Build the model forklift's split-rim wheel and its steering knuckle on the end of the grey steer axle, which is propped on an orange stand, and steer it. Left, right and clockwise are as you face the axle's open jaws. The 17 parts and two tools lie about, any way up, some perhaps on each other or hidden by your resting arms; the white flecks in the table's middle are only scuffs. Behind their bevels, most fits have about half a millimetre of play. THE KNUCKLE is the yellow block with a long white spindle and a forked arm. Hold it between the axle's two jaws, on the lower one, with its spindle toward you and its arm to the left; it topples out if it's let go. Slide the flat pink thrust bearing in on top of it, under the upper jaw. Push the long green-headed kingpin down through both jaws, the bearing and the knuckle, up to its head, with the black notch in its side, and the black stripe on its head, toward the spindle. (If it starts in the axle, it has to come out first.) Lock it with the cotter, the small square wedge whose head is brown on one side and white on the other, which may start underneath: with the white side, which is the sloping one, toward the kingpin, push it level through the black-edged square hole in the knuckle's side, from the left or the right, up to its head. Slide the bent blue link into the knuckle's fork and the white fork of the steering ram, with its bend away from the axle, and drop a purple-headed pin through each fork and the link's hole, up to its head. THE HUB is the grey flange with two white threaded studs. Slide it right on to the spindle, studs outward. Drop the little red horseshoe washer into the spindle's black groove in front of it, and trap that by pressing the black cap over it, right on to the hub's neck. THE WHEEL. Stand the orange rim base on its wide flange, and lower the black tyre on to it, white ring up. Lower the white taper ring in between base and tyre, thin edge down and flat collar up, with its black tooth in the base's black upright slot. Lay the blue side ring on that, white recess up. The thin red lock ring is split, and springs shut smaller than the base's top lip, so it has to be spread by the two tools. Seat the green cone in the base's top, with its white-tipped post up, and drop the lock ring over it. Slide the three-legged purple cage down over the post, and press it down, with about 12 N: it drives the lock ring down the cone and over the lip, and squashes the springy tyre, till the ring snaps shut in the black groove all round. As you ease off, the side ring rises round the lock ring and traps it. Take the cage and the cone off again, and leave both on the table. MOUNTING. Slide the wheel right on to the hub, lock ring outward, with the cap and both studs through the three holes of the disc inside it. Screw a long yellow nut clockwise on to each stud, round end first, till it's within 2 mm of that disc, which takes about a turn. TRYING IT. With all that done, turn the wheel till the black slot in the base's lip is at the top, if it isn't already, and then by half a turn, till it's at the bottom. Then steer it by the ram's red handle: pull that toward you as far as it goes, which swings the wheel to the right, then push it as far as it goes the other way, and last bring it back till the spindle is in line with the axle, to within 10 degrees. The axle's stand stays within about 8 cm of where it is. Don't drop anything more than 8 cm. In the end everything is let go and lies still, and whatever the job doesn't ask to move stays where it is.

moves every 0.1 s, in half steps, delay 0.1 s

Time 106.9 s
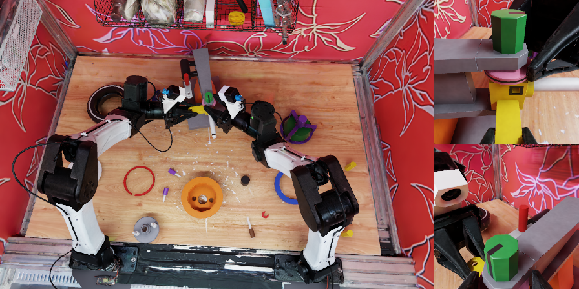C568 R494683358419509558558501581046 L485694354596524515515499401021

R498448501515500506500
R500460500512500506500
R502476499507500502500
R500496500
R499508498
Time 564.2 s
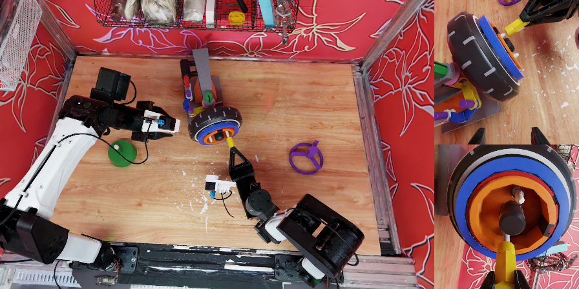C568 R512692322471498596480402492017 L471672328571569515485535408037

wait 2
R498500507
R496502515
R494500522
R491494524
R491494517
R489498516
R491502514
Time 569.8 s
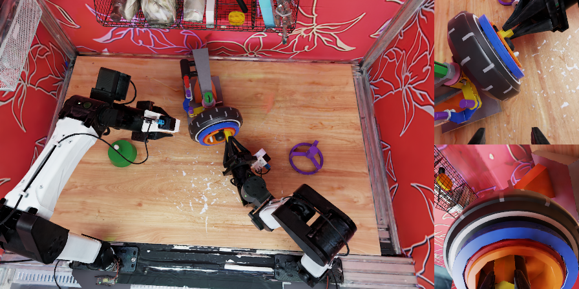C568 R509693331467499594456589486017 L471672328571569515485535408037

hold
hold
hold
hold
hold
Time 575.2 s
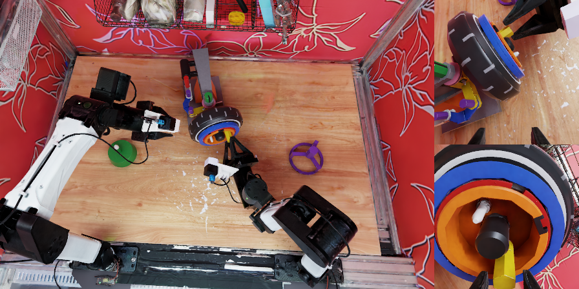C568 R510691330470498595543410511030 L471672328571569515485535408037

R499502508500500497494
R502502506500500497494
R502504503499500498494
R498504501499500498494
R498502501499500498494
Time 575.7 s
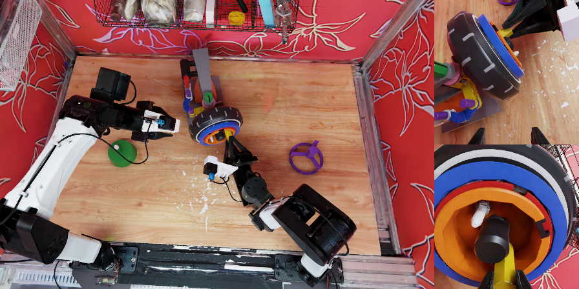C568 R510691331470498595542410511019 L471672328571569515485535408037

R500500500500500500494
R500500500500500500495
R500500500500500500495
R500500503500500500507
R498500504
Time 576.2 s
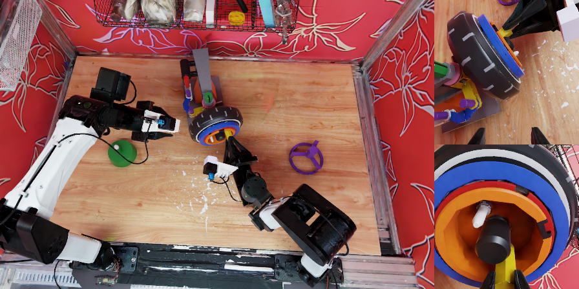C568 R510692331470498595542410511017 L471672328571569515485535408037

R498500504485498544500
R498500504471496587500
R500500503458496627500
R500498503453494646500
R498500501449494657500
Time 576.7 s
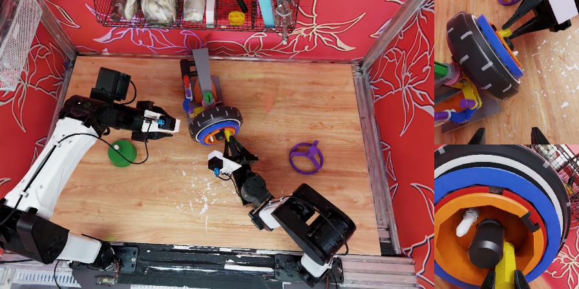C568 R510692331471499596571433521017 L471672328571569515485535408037

R498500501447494661500
R498500501461496620500
R500500500475496577500
R500500500487498540500
R500500500494498522500
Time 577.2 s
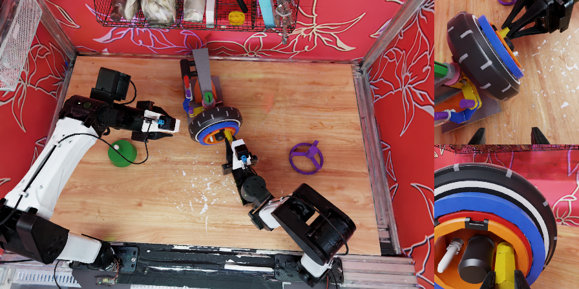C568 R510692331470500595595501530017 L471672328571569515485535408037

R500498500497500512500
R500498500499500508500
hold
hold
hold
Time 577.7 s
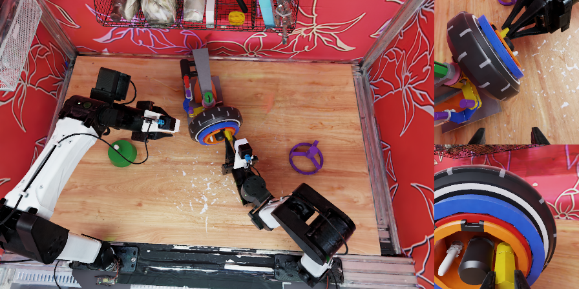C568 R510692331470500595595509530017 L471672328571569515485535408037

hold
R500498500489498536500
R500498500476496571500
R500498500480496566500
R499498498487498545500
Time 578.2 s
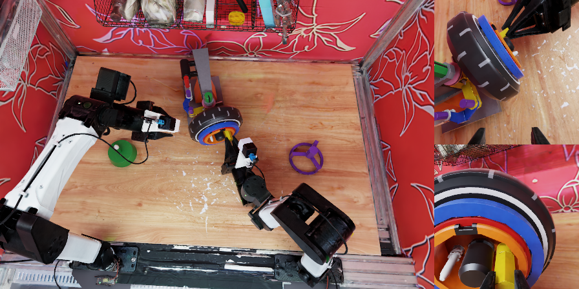C568 R510693331470500595592526529017 L471672328571569515485535408037

R499496498493498523500
R499494498497498512500
R499494498499500506500
R500494500
R500492500
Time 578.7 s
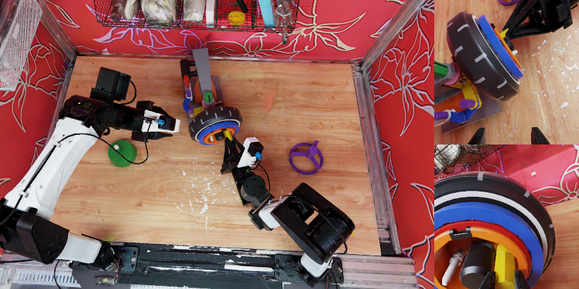C568 R510693331470501595587540528018 L471672328571569515485535408037

R500492500
R500494500
R500494500
R500494500
R500494500
R500494500
R500494500491498534500
R500494500481498567500
R500494500482498562500
R500490500488498544500
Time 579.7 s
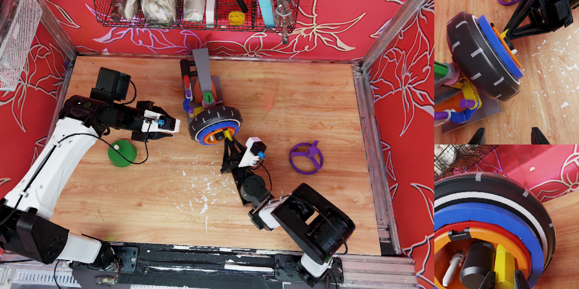C568 R510694331469502595583550526018 L471672328571569515485535408037

R500488500497500525500
R500486500501500517500
R503484500503500510500
R503484500504500509500
R503484500505502506500
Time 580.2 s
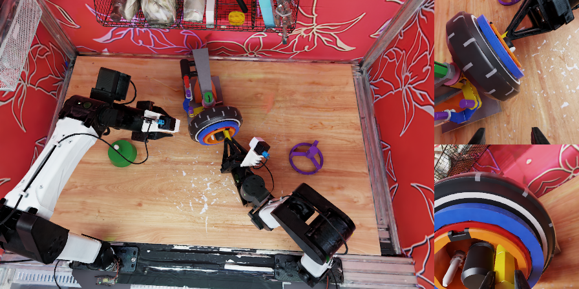C568 R509695331468503595573564523018 L471672328571569515485535408037

R503484500505502506500
R503484500505502504500
R503486500505502504500
R503486500505502504500
R503486500505502504500
R503486500505500504500
R500492500501500502490
R500500500500500500490
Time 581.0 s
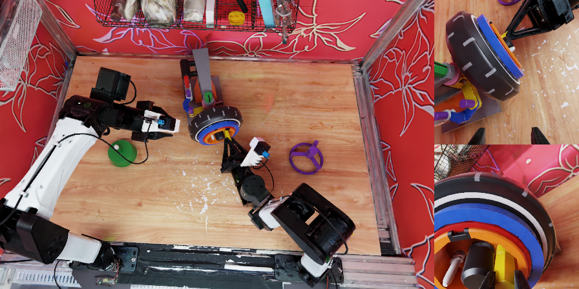C568 R509695331468503595572565522018 L471672328571569515485535408037

R500500500500500500524
R500500500500500500524
R500504500499500498518
R497528500491498492500
R497546500485498486500
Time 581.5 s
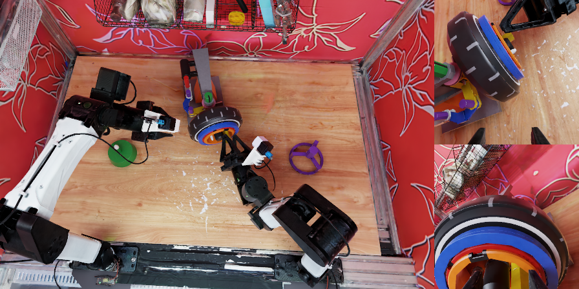C568 R510689331469495595568568526040 L471672328571569515485535408037

R497546500485498486500
R497544500486498488500
R502538489489498488500
R504530482491498492500
R506524475494498495500
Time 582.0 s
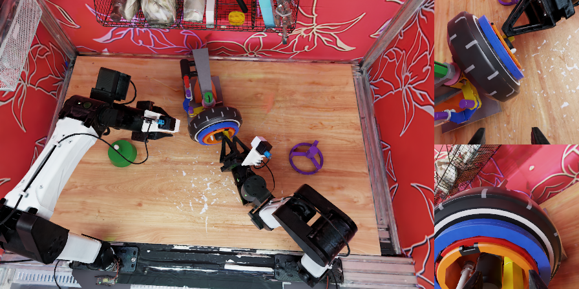C568 R510692331469500595571567523040 L471672328571569515485535408037

R506514475
R503504475
R503496475
R505490476
R505488481
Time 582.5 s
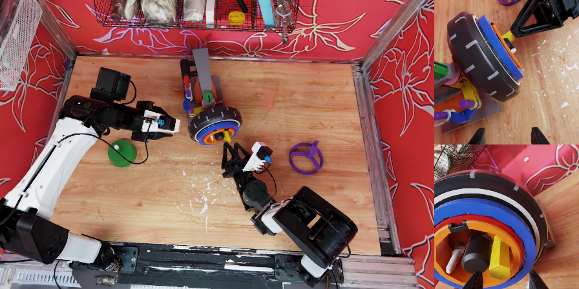C568 R511696327468504595573565522040 L471672328571569515485535408037

R505488486
R504488489
R504488492
R501488492
R501488492
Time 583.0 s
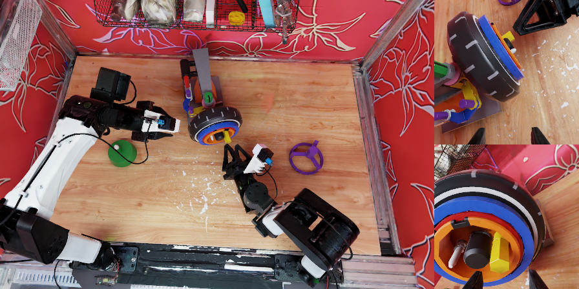C568 R511696326468504595573565522040 L471672328571569515485535408037

R501488492
R501490494
R502492499
R502498499
hold
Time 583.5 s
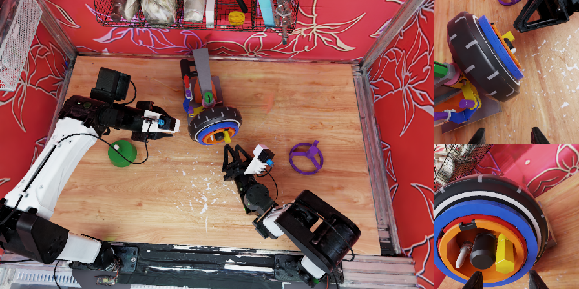C568 R511694325468502595572566523040 L471672328571569515485535408037

hold
hold
hold
R524504485490496490500
R549506468479492483500
R545508471479492483500
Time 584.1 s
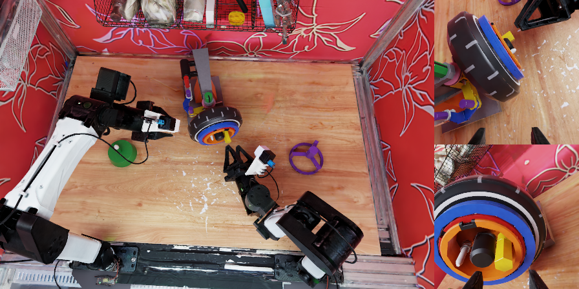C568 R513693324468504595572565522040 L471672328571569515485535408037

R545518471476490478500
R539548468464484469500
R550560457458482464500
R553552454459482463500
R548562451455480461500
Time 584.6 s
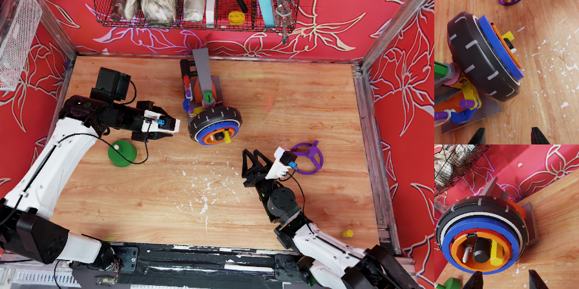C568 R525686318465512593575563520040 L471672328571569515485535408037

R546578448450478457500
R550576444446476456500
R552560440447476460500
R556544435448474462500
R557542426447472463500
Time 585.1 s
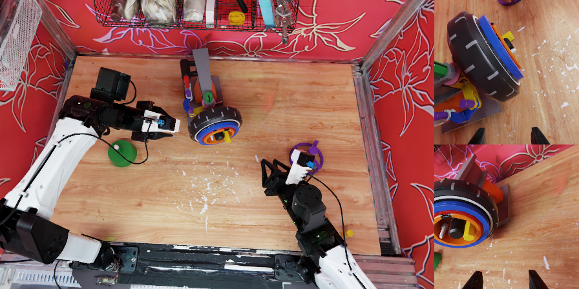C568 R539689311465535587584552513040 L471672328571569515485535408037

R534546436454472469500
R532544430454470472500
R537538427454468472500
R537520437463474478500
R538512434463472478500
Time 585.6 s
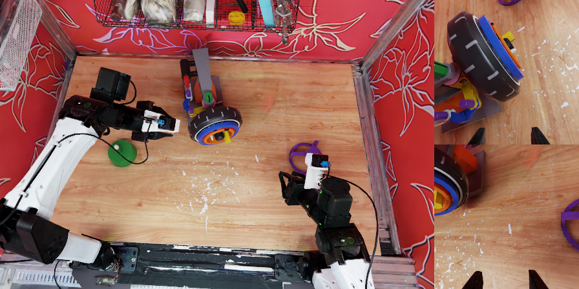C568 R552691302468559574592539508040 L471672328571569515485535408037

R537518427460468477500
R533518435464472482500
R535514431464472482500
R536514425462468483500
R530508434466472485500
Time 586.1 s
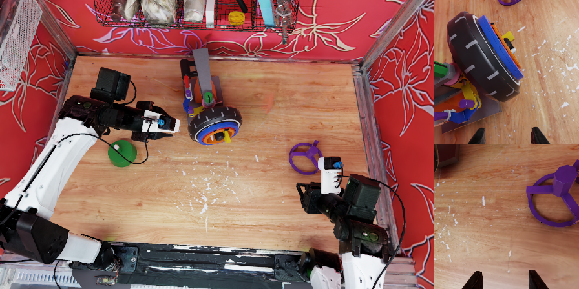C568 R564693293474576559596526509040 L471672328571569515485535408037

R535510433466472485500
R534514429464468485500
R534510436468476487500
R539510435468474484500
R542516430465474484500
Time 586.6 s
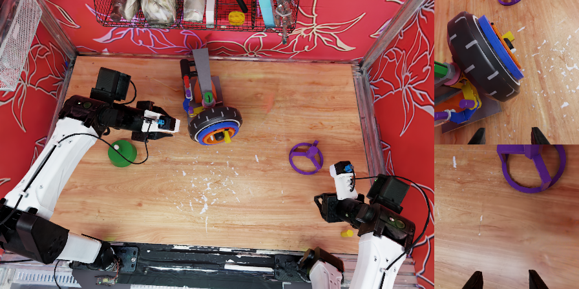C568 R575695285479589541598517513040 L471672328571569515485535408037

R539514435468478487500
R543518435466478485500
R546522435465476484500
R541518441468478487500
R540520444469480489500
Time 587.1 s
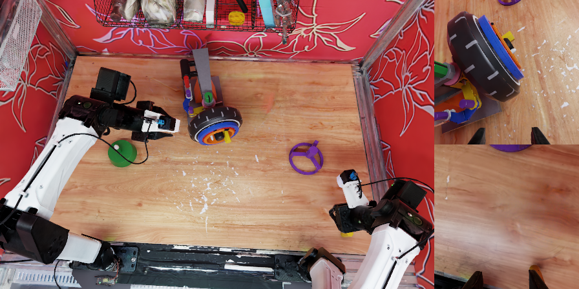C568 R587700276489597523598506519040 L471672328571569515485535408037

R534518449470482490500
R531518451473484491500
R523516460476486495500
R516516465480488497500
R510518467481490502500
